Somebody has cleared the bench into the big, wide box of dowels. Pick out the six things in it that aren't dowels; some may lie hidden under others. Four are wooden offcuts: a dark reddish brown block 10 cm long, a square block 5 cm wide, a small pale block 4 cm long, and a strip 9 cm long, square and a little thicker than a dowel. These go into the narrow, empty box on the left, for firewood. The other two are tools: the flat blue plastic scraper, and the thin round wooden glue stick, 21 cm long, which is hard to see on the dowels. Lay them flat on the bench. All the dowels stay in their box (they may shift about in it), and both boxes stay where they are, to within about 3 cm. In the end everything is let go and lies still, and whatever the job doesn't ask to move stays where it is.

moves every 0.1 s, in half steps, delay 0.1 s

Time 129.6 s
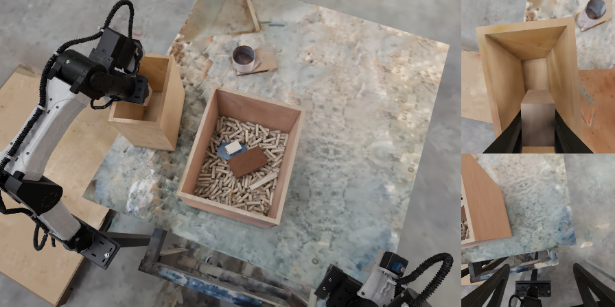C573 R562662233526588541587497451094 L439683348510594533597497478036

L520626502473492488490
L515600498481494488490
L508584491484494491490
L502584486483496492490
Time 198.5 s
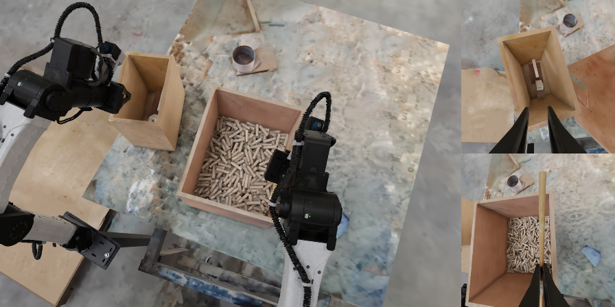C573 R534662295507583555594512469005 L432669340525586544592493461028

R650520450489540474495
R626564461479534481495
R606588470475528488495
R581606483476522497495
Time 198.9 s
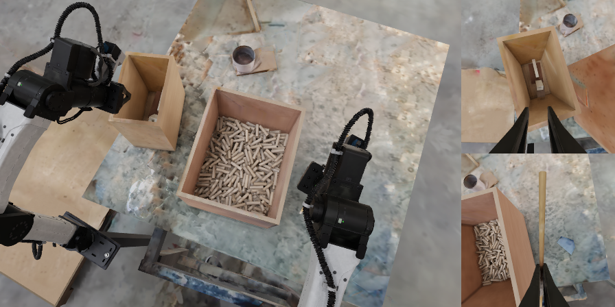C573 R555671287524588541587500450005 L432669340525586544592493461028

R566618496479518502495
R548638507481516509495
R536648511481514512496
R525648515486514515495
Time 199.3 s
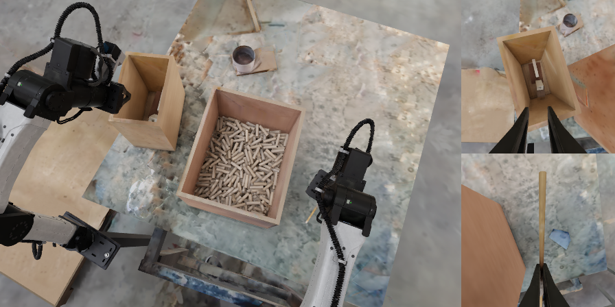C573 R563692283523595523582493444005 L432669340525586544592493461028

R515644519491512516495
R506642517495512517495
R499642518496512519496
R499624516499510516496
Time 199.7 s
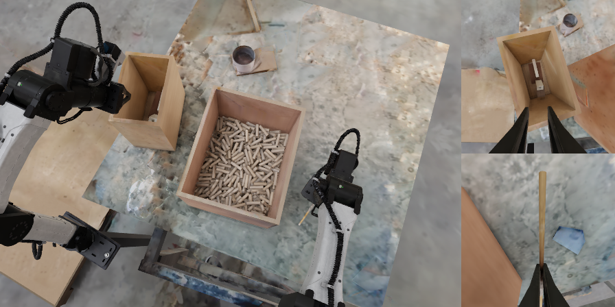C573 R563720282515598509580493440005 L432670340525586544592493461028

R501604517502508513496
R505572513505506507496
R508550512506506505496
R509536508504506504496
